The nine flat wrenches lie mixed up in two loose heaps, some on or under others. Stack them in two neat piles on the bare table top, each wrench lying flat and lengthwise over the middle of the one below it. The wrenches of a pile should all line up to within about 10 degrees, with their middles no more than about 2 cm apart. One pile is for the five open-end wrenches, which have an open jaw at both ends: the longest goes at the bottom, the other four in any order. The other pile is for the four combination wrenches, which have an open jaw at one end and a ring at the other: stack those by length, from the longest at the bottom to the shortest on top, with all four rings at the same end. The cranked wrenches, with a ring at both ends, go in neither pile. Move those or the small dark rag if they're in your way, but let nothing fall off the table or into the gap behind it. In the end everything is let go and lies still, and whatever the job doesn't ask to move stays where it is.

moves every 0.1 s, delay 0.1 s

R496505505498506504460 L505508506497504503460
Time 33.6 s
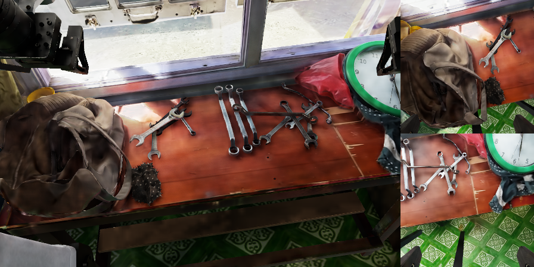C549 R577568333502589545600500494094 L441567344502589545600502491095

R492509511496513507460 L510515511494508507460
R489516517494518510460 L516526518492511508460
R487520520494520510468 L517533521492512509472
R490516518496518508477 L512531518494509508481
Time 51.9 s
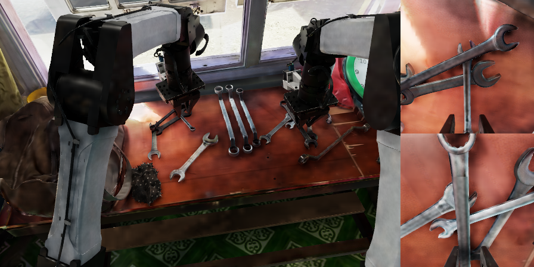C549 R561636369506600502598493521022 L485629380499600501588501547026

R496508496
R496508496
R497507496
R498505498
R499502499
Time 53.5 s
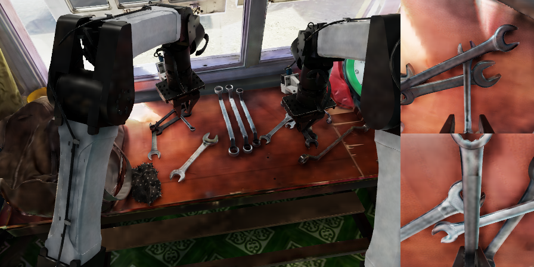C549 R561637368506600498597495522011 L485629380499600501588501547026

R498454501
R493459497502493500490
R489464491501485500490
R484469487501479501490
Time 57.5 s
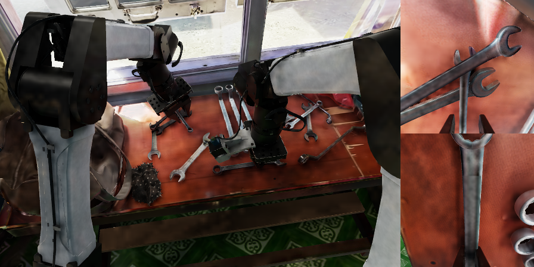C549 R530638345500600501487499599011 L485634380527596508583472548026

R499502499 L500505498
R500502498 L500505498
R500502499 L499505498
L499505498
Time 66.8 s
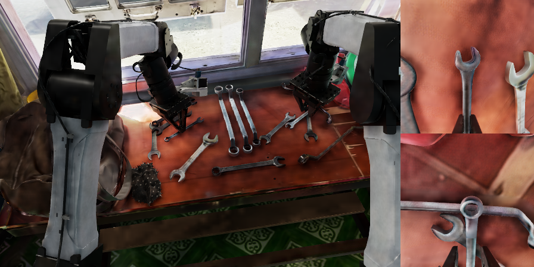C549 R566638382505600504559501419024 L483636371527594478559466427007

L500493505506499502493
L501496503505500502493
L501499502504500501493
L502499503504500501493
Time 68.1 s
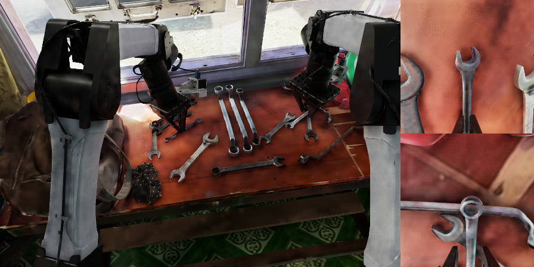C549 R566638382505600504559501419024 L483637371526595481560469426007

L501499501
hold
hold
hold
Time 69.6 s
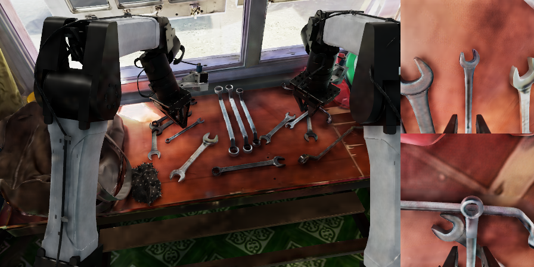C549 R566638382505600504559501419024 L483631375522597487561476425020

L486481517504496509500
L485491517503497508500
L485501513500497507500
L488509506497498506500
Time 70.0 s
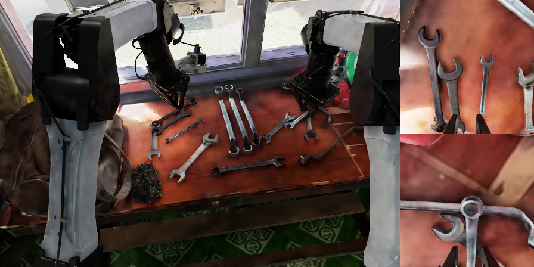C549 R566638382505600504559501419024 L481624382516599497564487424020

L488512504497497506500
L488510505498497505500
L489508507499497505500
L490508508500497504500
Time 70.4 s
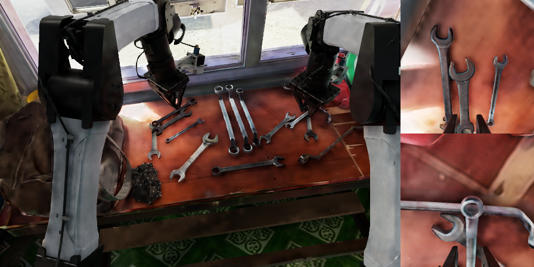C549 R566638382505600504559501419024 L479626384511599498565491425020

L490509508500497504500
L490509508500497504500
L491510509500497504500
L492509507499497503500
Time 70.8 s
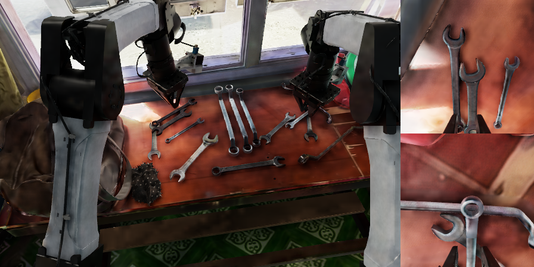C549 R566638382505600504559501419024 L478627385508600500566495425020

L494507505499497502500
L494505503498498501500
L495505502
L495505501
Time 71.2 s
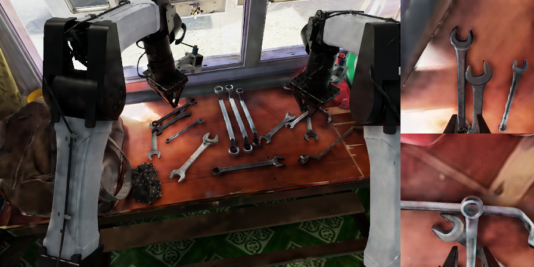C549 R566638382505600504559501419024 L477627387506600501567497426020

L495506500497498501500
L496505499497498501500
L497503498
L499501497
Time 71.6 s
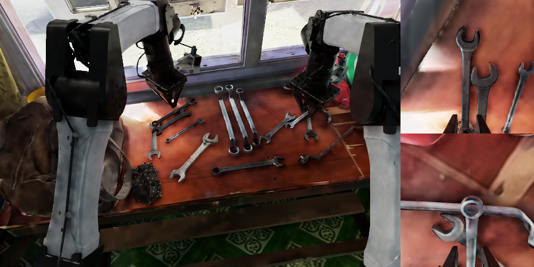C549 R566638382505600504559501419024 L476629387506600500568496427020

L500499498
hold
hold
hold
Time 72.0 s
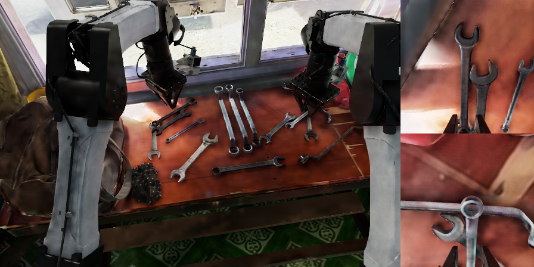C549 R566638382505600504559501419024 L476629387506600499568495427020

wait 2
L500507501503502499500
L501512502504503499500
L501515502505503499500
L502507505508504499500
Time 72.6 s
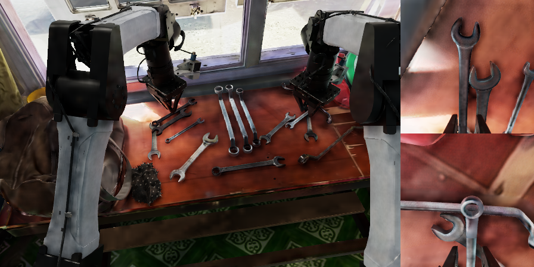C549 R566638382505600504559501419024 L476633386505600497568494427020

L502497508509503498500
L502491508508503498500
L502489507507503499500
L502490505505502499500
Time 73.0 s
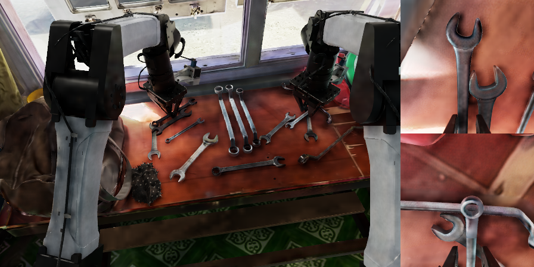C549 R566638382505600504559501419024 L475636386506600500567496426020

L502490504505502499500
L502493503504502499500
L501496503504502499500
L501497503503502499500
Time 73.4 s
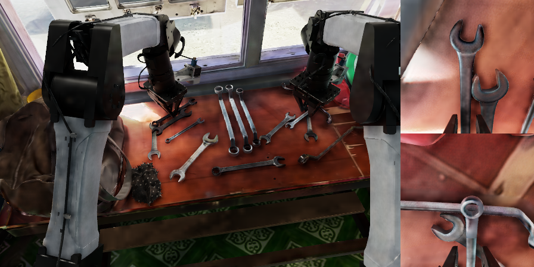C549 R566638382505600504559501419024 L476636387506600502567497426020

L501500501
L501501501
hold
L501498501
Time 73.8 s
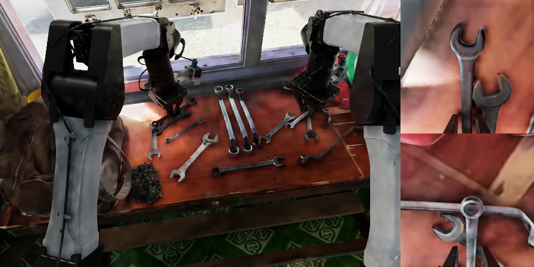C549 R566638382505600504559501419024 L476638387506600503566498425020

L501497501
L501496500
L501496500
L501497499
L501497499
L501496500
L501496500
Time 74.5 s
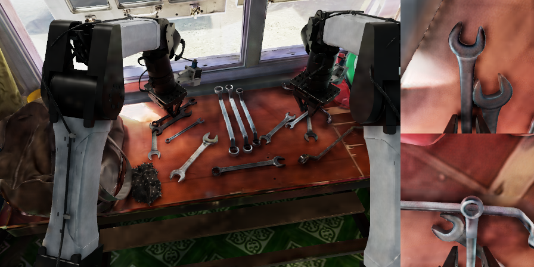C549 R566638382505600504559501419024 L476638387506600503566498425020

L501497501
L501498501
hold
hold
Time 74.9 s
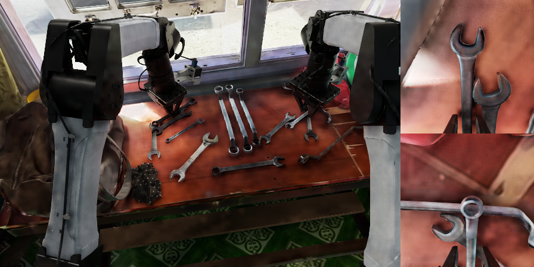C549 R566638382505600504559501419024 L476637387507600504566499425020

hold
L501499500500500500479
L501500500500500500479
L501500501500500500491
L501500500500500500491
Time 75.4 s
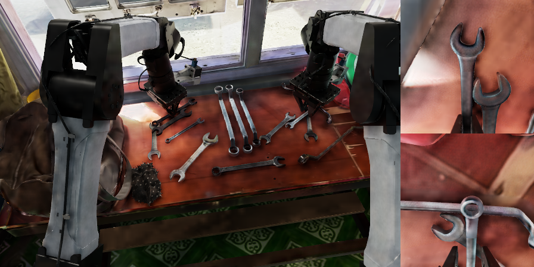C549 R566638382505600504559501419024 L476637387507600504566499425009

L501500500500500500491
L501487500
L501474500
L504463497
L508458492
L516466478499504500491
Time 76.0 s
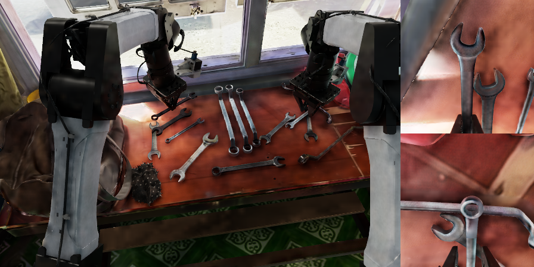C549 R566638382505600504559501419024 L476629388507600506566500425009

L525475469498508501491
L526486468498509501491
L528494466497510501491
L526498466497510501491
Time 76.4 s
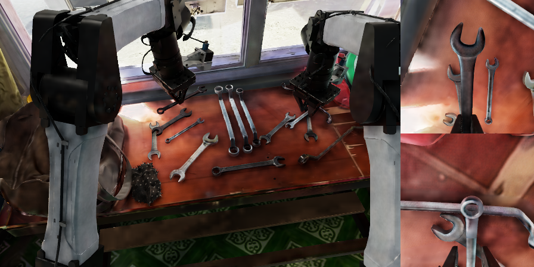C549 R566638382505600504559501419024 L484621381508600506560500420009

L528498466498511501491
L520497477499508500491
L522496477500509500491
L523497475500509500491
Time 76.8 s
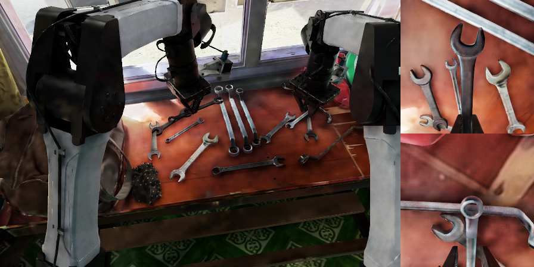C549 R566638382505600504559501419024 L493620371508600503550499413009

L527498469499510500491
L522499477500508500491
L523500476500508500491
L523502474500509500491
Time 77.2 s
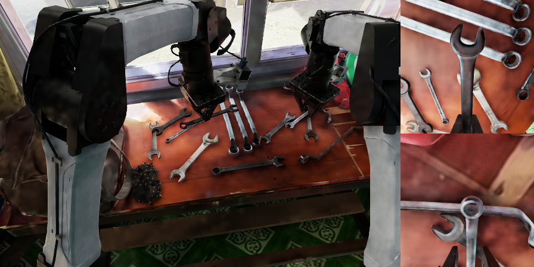C549 R566638382505600504559501419024 L500619363508600502541499409009

L527503470499510500491
L532506468500511500491
L533511468500511499491
L531516469500510499491
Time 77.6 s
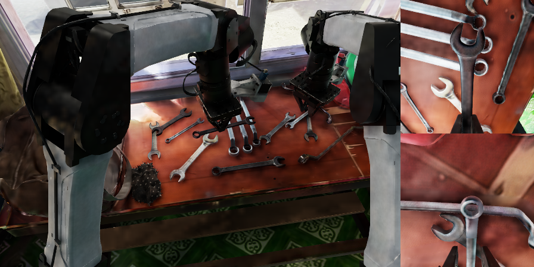C549 R566638382505600504559501419024 L510620353508600501528499404009

L521513479500506499491
L521514482501507499491
L521514483501508499491
L518515484501508499491
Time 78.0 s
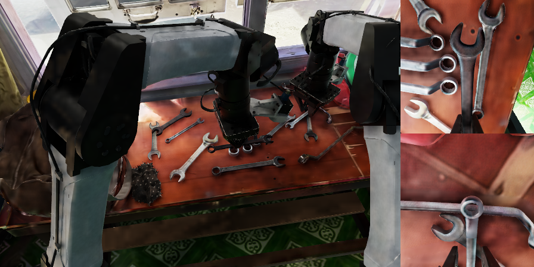C549 R566638382505600504559501419024 L516623346508600500520499402009

L513518488500507499491
L507522494500505499491
L503522498500503500491
L502522499
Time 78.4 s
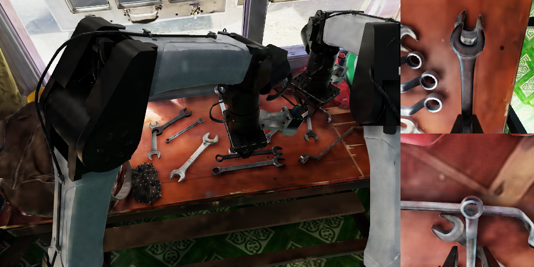C549 R566638382505600504559501419024 L520628342509600501513499401009

L502518500500502500491
L501516500
L500514499
L499513498
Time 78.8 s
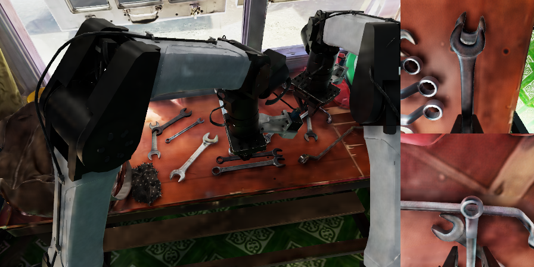C549 R566638382505600504559501419024 L520629343511599502512501401009

L498513498498501502491
L498512497497501502491
L498511498498500502491
L499513498498500502491
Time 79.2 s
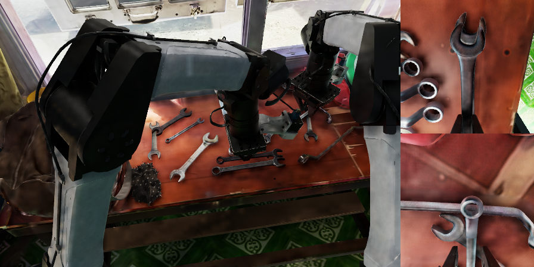C549 R566638382505600504559501419024 L520630343510599502512501401009

L499513498
L499511499
L500510500
L500510500
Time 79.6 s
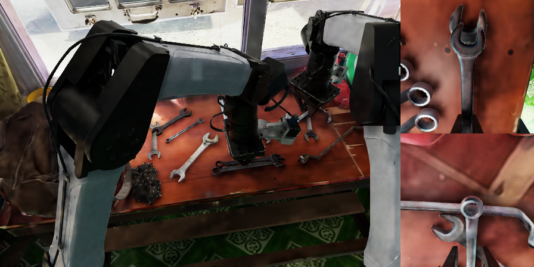C549 R566638382505600504559501419024 L520634342509600501512500401009

L500508500
L500505500
L501502501
hold
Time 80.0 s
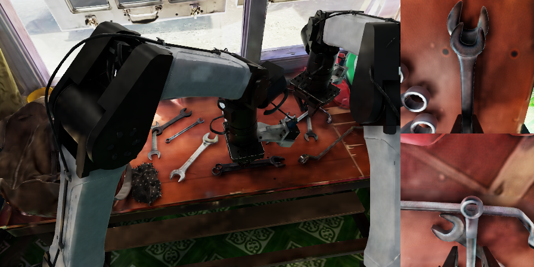C549 R566638382505600504559501419024 L520635342509600501512500401010

hold
hold
hold
hold
hold
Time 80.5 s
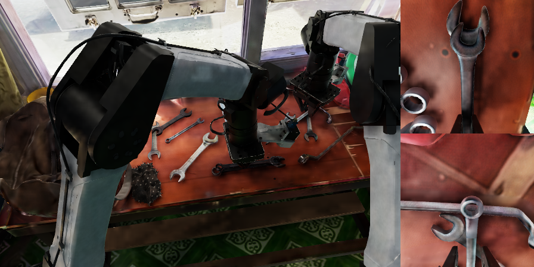C549 R566638382505600504559501419024 L520636342509600500512499401010

hold
R500500500500500500476 L501500500500500500514
R500500500500500500476 L501500500500500500514
R500500500500500500490 L501500501500500500512
R500500500500500500493
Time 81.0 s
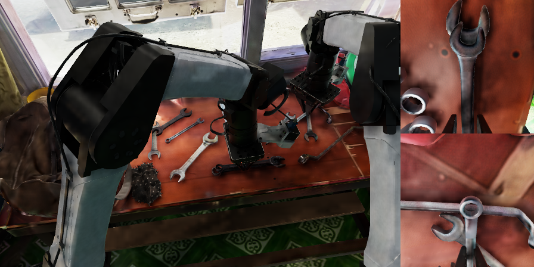C549 R566638382505600504559501419008 L520636342509600500512499401022

R500500500500500500493 L501498501
R500500500500500500493 L501498501
R500487500 L500483500500499500500
R500474500 L500467500500498500500
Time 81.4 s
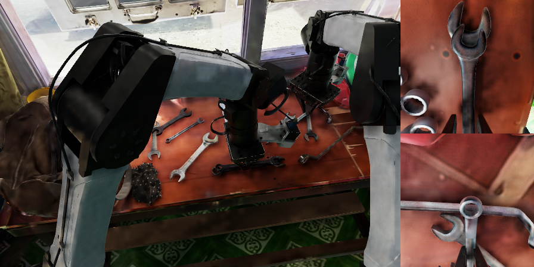C549 R566638382505600504559501419008 L520636343509600501512499401022

R500463501 L495462503500494501500
R500457502 L489464504499491502500
R499470499498478498493 L475473510498487503500
R499483495495456497493 L464479518498485504500
